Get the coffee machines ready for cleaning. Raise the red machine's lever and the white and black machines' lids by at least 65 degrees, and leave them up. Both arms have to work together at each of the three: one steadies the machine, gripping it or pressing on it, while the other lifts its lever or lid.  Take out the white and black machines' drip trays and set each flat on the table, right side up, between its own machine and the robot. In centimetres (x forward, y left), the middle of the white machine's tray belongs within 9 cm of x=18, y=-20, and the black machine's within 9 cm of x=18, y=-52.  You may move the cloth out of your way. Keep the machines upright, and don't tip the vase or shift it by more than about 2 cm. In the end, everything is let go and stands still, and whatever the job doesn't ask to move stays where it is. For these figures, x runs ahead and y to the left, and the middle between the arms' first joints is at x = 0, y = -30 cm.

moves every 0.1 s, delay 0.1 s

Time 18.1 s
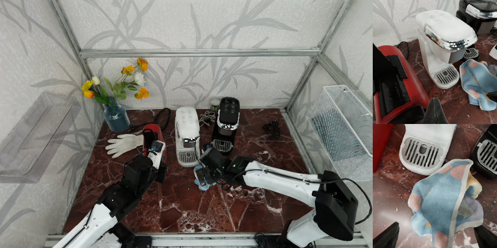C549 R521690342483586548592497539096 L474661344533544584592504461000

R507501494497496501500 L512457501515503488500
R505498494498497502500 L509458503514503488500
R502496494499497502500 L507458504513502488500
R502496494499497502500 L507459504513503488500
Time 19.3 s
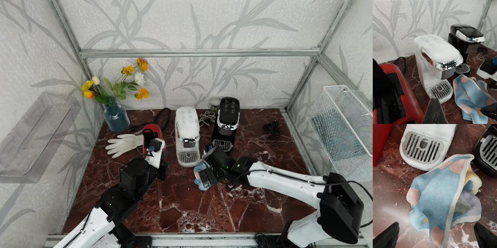C549 R523690341480587544590499543096 L478650344540528587591500459000

L499502501
L499504500
L499504500
L498504500
L499504500
L499504500
L499504500
L499503500
L499503500
R499509505 L499503500
R498519510 L499503500
R497528515 L499503499
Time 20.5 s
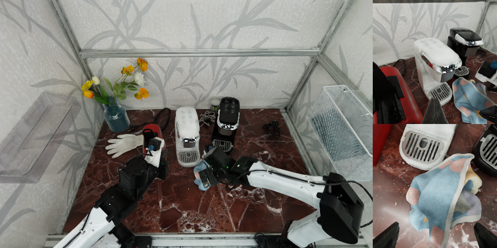C549 R523691341480587544590499543096 L478649344540527588591499459000

R496534519 L500503499
R494532519 L500503499
R491525518 L500503500
R491520516502498502500 L500502500
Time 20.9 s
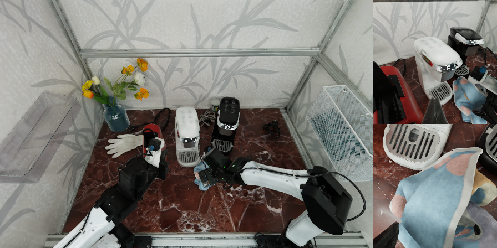C549 R523700345482588544591498541096 L478650344540527587591500459000

R492513511502498502500
R494513509
R495513508
R495514509
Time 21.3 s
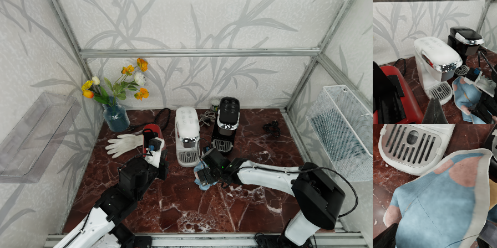C549 R522703348481587545591498542096 L478650344540527587591500458000

R496515508
R496515507
R496515507
R496514506
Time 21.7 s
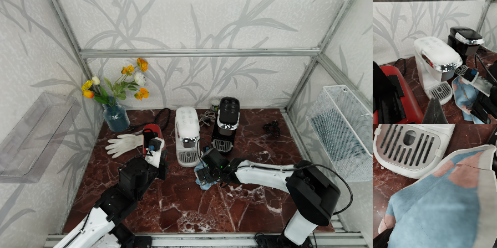C549 R522706350481587545591498542096 L478650344540528587591500459000

R496512505499499501460
R496509503499499501460
R497508502499499500460
R499510501498499499460
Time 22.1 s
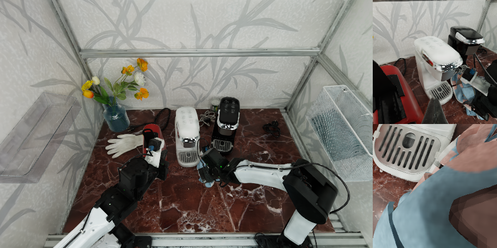C549 R521707351480586546591499541070 L477650344540528587591500459000

R499510500498499499460
R499508500498499499460
R500506500499499499460
R500505499
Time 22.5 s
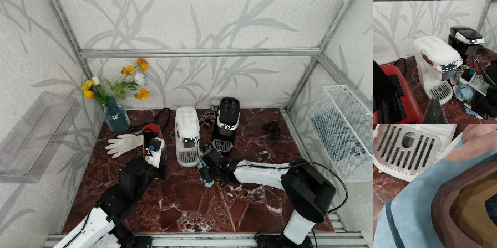C549 R521708351480587546591499542067 L477650344540528587591500459000

R500504499
R500504499
R501504499
R501503499
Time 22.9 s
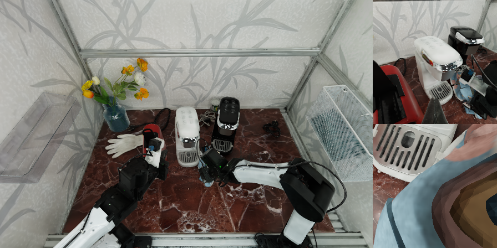C549 R521708351480587546591499542067 L477650344540528587591500459000

R501503498
R501503498
R501503498
R501503498
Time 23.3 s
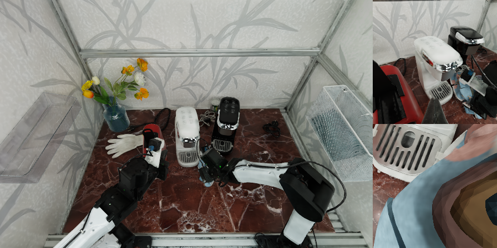C549 R521708352480587546591499542067 L477650344540528587591500459000

R501503498
R501503498
R501503498
R501503498
R501502498
R501502498
R501502498
R501502498
R509492499
R517482500
R530473501499502500490
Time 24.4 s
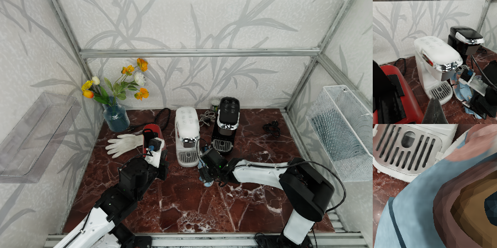C549 R521708352480587546591499542066 L478650344540528587591500459000

R541465502500505500490
R548467503501509500490
R547472504503511501490
R545477505504512501490
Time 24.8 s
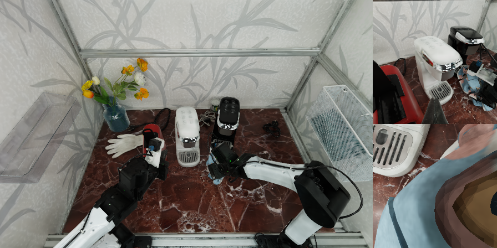C549 R533704353484589543593499537066 L478650344540528587591500459000

R544480505505513502490
R544478507506513502490
R543477509507514502490
R544477510508514502490
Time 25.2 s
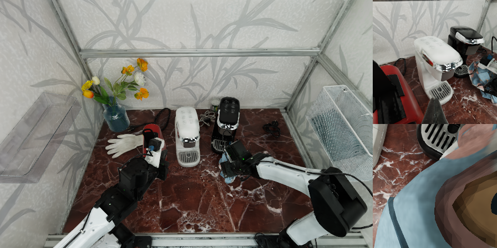C549 R548703353491590543597498524066 L478650344540528587591500459000

R544479509508514502490
R545480509508513501490
R544481509508513501490
R544481509508513501490
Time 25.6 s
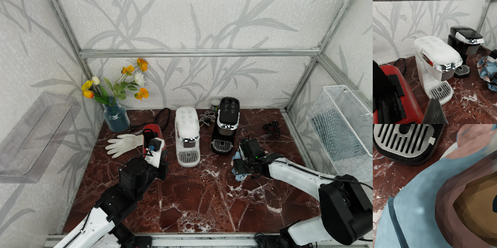C549 R563702355498589545600498508066 L478650344540528587591500459000

R543482508508512501490
R543482509509512501490
R543483509509512501490
R542483510509512500490
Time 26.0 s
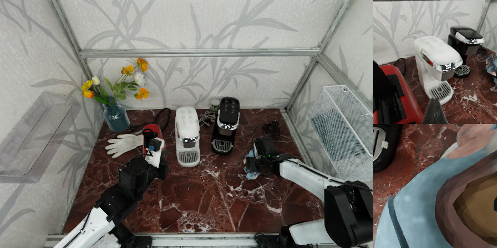C549 R578702355505589545600497493066 L478650344540528587591500459000

R542483511510511500490
R542483512511511500490
R543484512510511500490
R543484513510511499490
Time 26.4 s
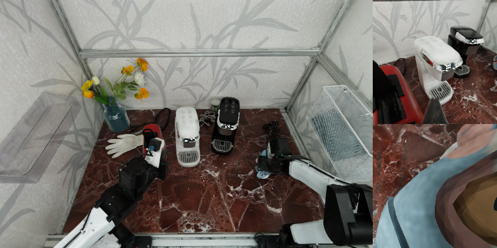C549 R593703356511589544598498479066 L478650344540528587591500459000

R543485513510511499490
R541488513509510498490
R527487513509506498490
R522489514509503498490
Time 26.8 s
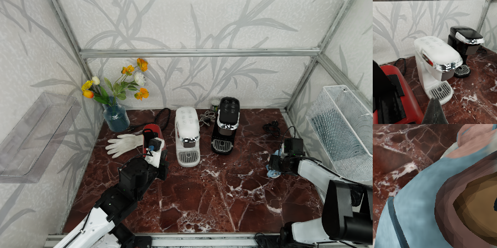C549 R606704356517589543594498467066 L477650344540528587591500459000

R519491515509501498490
R522494514509502497490
R518493512508502497490
R514494510508501497490
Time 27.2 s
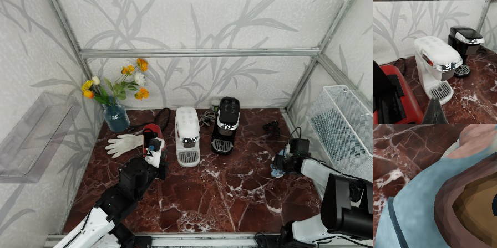C549 R612706357518588544593499464066 L478650344540528587591500459000

R512495508507500497490
R511496506506500498490
R510496506505500498490
R510498504504501498490
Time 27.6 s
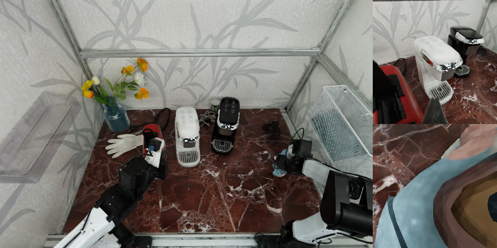C549 R614707359518586547593500464066 L478650344540528587591500459000

R509500502503501498490
R509500501502501498490
R506500499
R505499497
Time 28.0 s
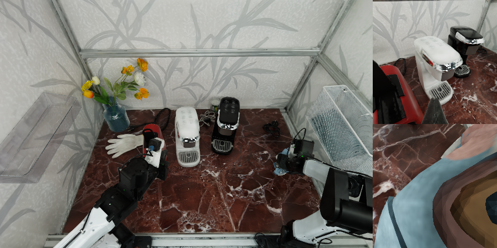C549 R616708361518585549594500465066 L477650344540528587591500459000

R503499496
R503499496
R503499496
R503499496
R503499496
R503499496
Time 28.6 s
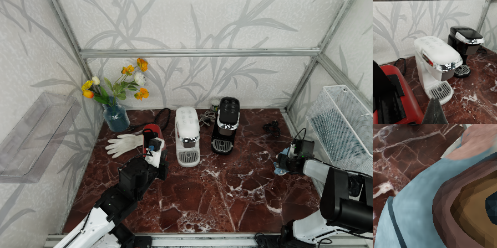C549 R617708361518585550594500465066 L478650344540528587591500459000

R502499496
R502499496
R502499496
R502499497
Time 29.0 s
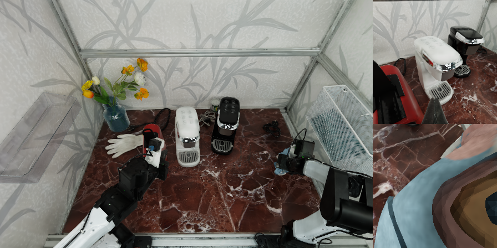C549 R617708361519584550593500464066 L478650344540528587591500459000

R501499497
hold
hold
hold
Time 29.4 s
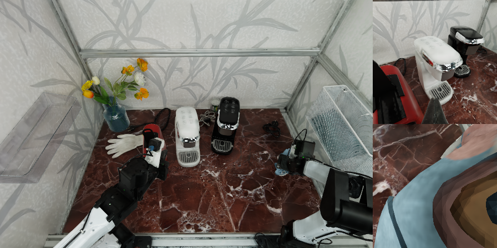C549 R618708360520585549593499464066 L478650344540528587591500459000

hold
hold
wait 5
R499499502501500500532
R499500502501500500532
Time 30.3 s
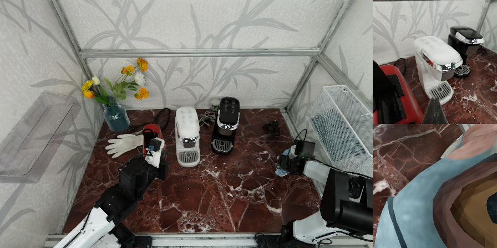C549 R618708360520585549593499463067 L477650344540528587591500459000

R499500502501500500527
R500497505
R500497506
R500497505
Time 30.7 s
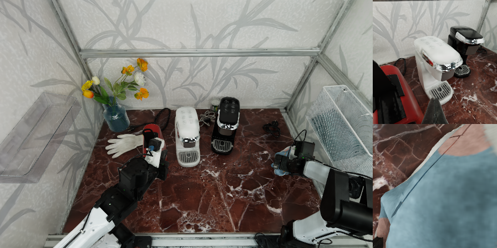C549 R617709359520586547593499463096 L477650344540528587591500459000

R500497505
R497479496
R494462487
R489447477502499500500
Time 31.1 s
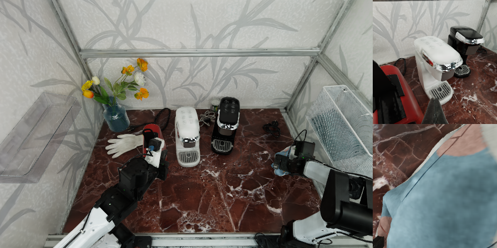C549 R617707358520585548593499463096 L477650344540528587591500459000

R485442472
R477455471498497501500
R470468471496496502500
R465479470495495502500
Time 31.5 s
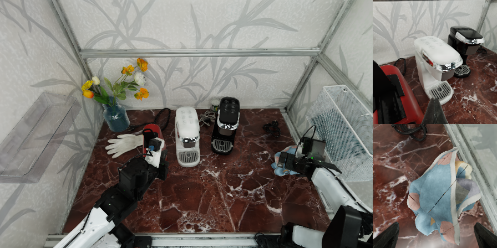C549 R613689351521582553594499465096 L477650344540528587591500459000

R475486477496497502500
R476484479497498501500
R475482479498498501500
R468477477499496501500
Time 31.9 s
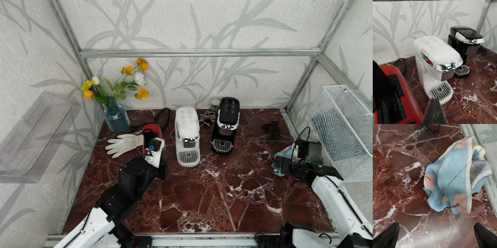C549 R603685344516584551596499471096 L477650344540528587591500459000

R477478482
R476484483501500501500
R472493482500501502500
R464496480500501504500
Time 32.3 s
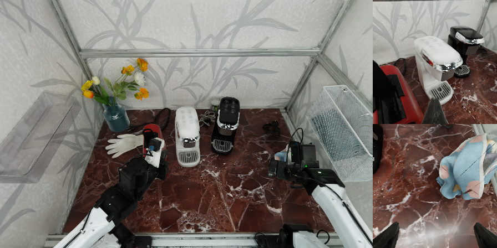C549 R593680338512584553598500478096 L477650344540528587591500459000

R476497484500503503500
R478505484500506504500
R476512485501507504500
R468516484502507505500
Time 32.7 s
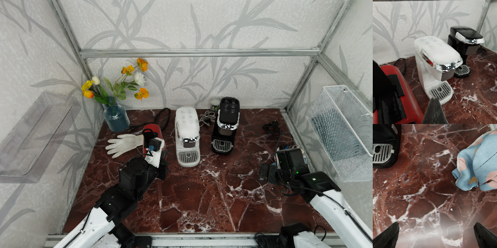C549 R582680334507584554598504481096 L477650344540528587591500459000

R477511488502507505500
R479508492503509506500
R476508493504510506500
R467511491505508506500
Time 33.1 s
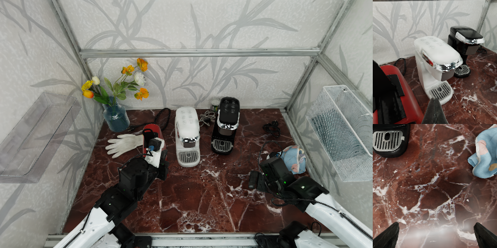C549 R572685329503584554598508481096 L477650344540528587591500459000

R475508494505508506500
R477509496505510506500
R474509496505510507500
R465510494506508507500
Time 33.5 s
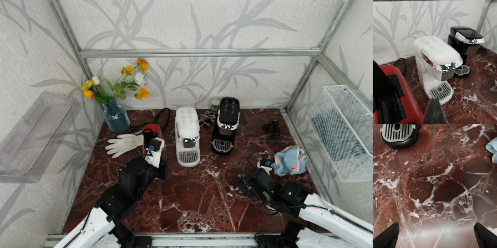C549 R561689325500584555597513480096 L477650344540528587591500459000

R473507496506507507500
R473507500506508508500
R470507502507508509500
R462508502507507509500
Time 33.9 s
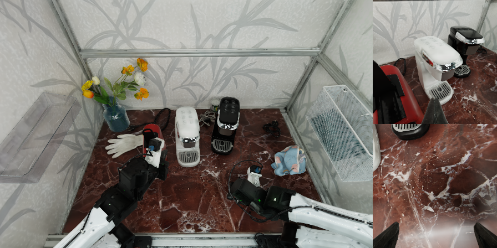C549 R551693322496583556596518479096 L477650344540528587591500459000

R469506502506505507500
R469502511507505509486
R465498519508505511486
R457500523508503512491
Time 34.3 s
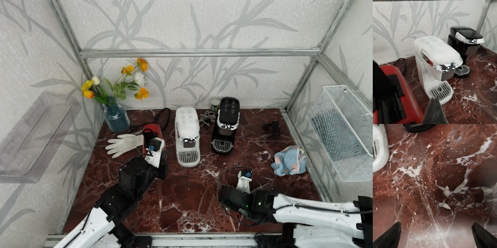C549 R541698321494581558594524477087 L477650344540528587591500459000

R463496520507502510500
R463490527508501512482
R464487534508500512483
R462489540508499512491
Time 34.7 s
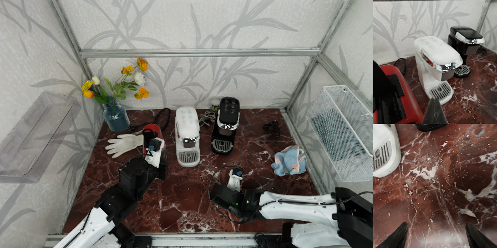C549 R532700326488578561592532477070 L477650344540528587591500459000

R470491533506499509500
R470489534506497509482
R470488537506496509482
R468488544506496509490
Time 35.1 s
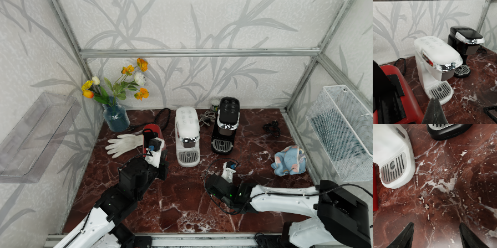C549 R525700336483574565589540478053 L477650344540528587591500459000

R473490535505495508500
R472489535505495508483
R472490537505495508484
R472490541505495508491
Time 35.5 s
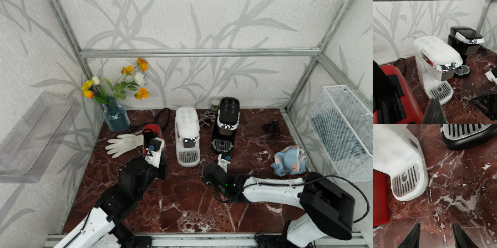C549 R520700347477571567587546481036 L477650344540528587591500459000

R476491533505495507500
R481493528504496505500
R484495525504496504500
R487497525503497503500
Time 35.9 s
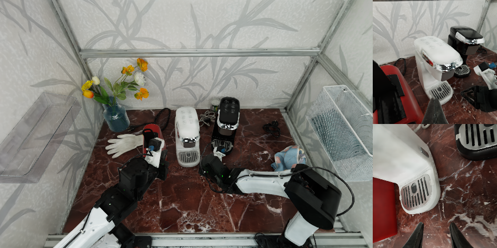C549 R515700356473568568585550484032 L477650344540528587591500459000

R490498521503497503500
R491497518503498503500
R491497516503498502500
R491497516503498502500
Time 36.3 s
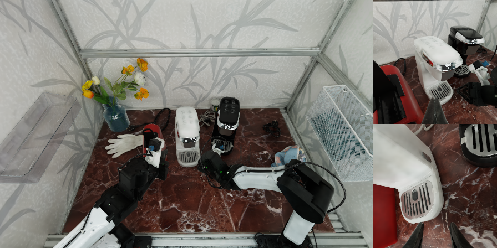C549 R514701360471568568584551484032 L477650344540528587591500459000

R492497517502498502500
R493497517502499502500
R493498516502499502500
R493497512503498502500
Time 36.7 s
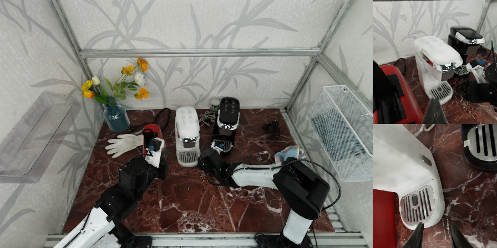C549 R514702363471568568584552485032 L477650344540528587591500459000

R493496509502498501500
R494495508502499501500
R494495508
R495496507
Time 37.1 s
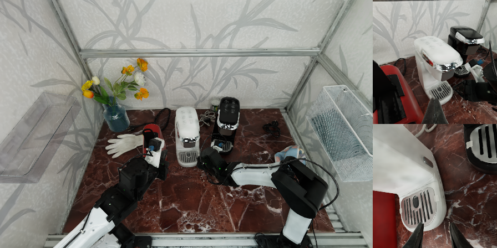C549 R513702364470567568584552485032 L477650344540528587591500459000

R496497507
R497498505
R498498504
R498498502
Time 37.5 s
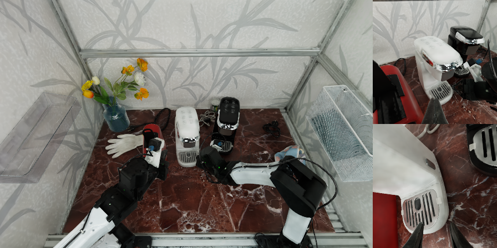C549 R512701365470567568584552486032 L477650344540528587591500459000

R498498502
hold
hold
hold
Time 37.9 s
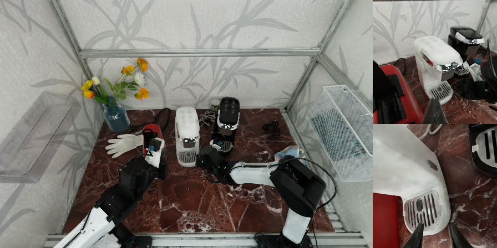C549 R512701366469566568584553486032 L477650344540528587591500459000

hold
R501504504
R501507508
R501509512
R500509513500499500500
R499508513
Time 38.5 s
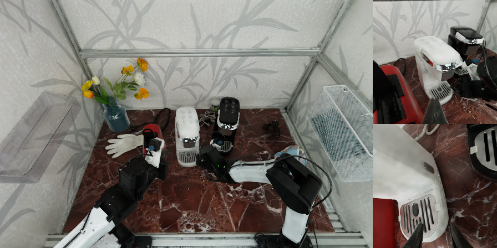C549 R513704369470567568584552486032 L477650344540528587591500459000

R499507513
R498508513
R498508513
R498508513501498501500
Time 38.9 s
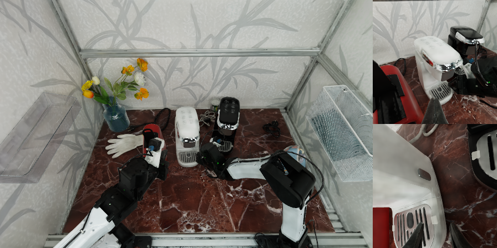C549 R513707373470567568584552486032 L477650344540528587591500459000

R499508512
R499505508
R499505503
R499505499
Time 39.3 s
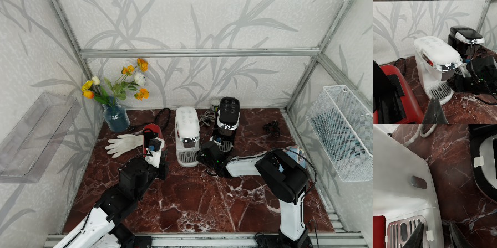C549 R513709377469566568584553487032 L477650344540528587591500459000

R500508497
R502511495
R504513493
R506516492
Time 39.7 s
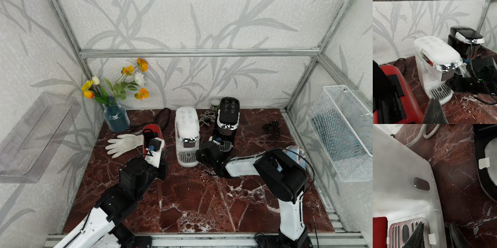C549 R512710378468565569583554488032 L477650344540528587591500459000

R506516491
R506515491497499498500
R506515491497499497500
R506515491496499497500
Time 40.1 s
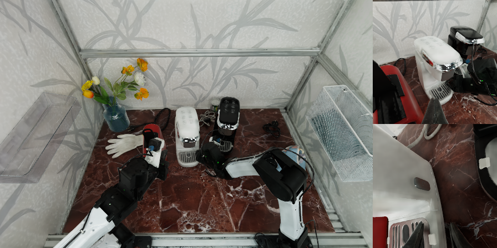C549 R512710378467563570582556489032 L477650344540528587591500459000

R506515491496500497500
R506515491496500497500
R506515491496500497500
R506515492496500497500
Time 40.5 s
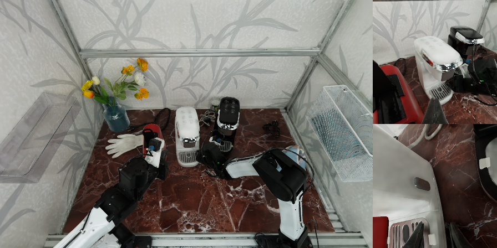C549 R512710378466562571582556490032 L477650344540528587591500459000

R506515492496500496500
R506514492495500496500
R506514492495500496500
R505513493496500496500
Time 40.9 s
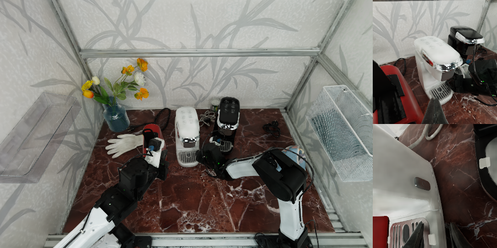C549 R512710378466561571582557490032 L477650344540528587591500459000

R505513493496500496500
R505513493496500496500
R505512493496500496500
R506512493496500496500
R506512494496500496500
R506512494496500496500
R506512494496500496500
R505512494496500496500
R505512494496500496500
R505512494496500496500
R506512494496500496500
R506512490496500497500
R506512486496500497500
R507513483496500497500
R509512482496501496500
R508511480497501496500
R508511479497503496500
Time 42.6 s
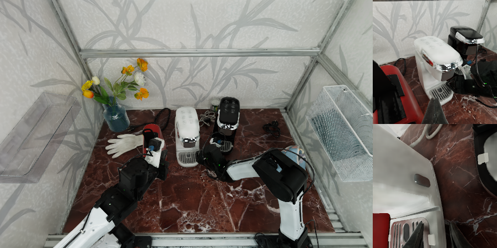C549 R513710376465560572581558490032 L477650344540528587591500459000

R507513476496507496500
R505513473495510496500
R504513471494512496500
R503513469493513496500
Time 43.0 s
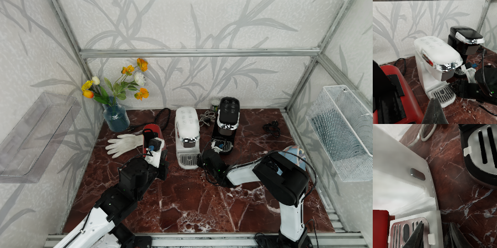C549 R514710372471559576580558485032 L477650344540528587591500459000

R502501477493509496500
R500489485493505496500
R498478493494501497500
R495467498496500499500
